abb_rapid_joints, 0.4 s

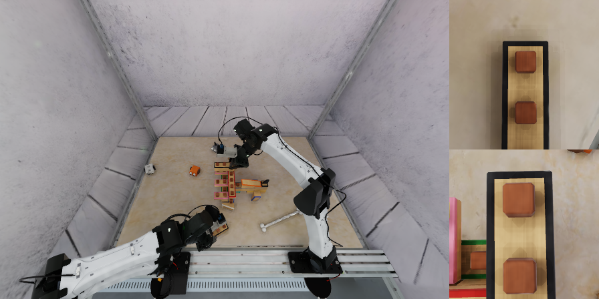R joints 36 124 129 -75 -23 -51, 357 30 211, 2 49 -87, 100 0 2, 31. L joints -62 47 25 -37 0 0, 102 118 76, 24 -44 -87, -88 -48 0, 57. Camera -43 62 784, 65 0 -76, 0 -100 0
T_ROB_R: MoveAbsJ [36.0,123.7,128.8,-75.3,-23.1,-51.4], vmax, fine, tool0;
T_ROB_R: g_MoveTo 31.1;
T_ROB_L: MoveAbsJ [-61.7,47.1,24.7,-37.2,0.0,-0.4], vmax, fine, tool0;
T_ROB_L: g_MoveTo 56.6;

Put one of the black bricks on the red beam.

T_ROB_R: MoveAbsJ [35.6,123.2,121.3,-71.1,-22.3,-51.5], vmax, fine, tool0;
T_ROB_R: g_MoveTo 0.0;
T_ROB_L: MoveAbsJ [-61.1,54.0,21.6,-26.7,0.7,0.5], vmax, fine, tool0;
T_ROB_L: g_MoveTo 57.1;
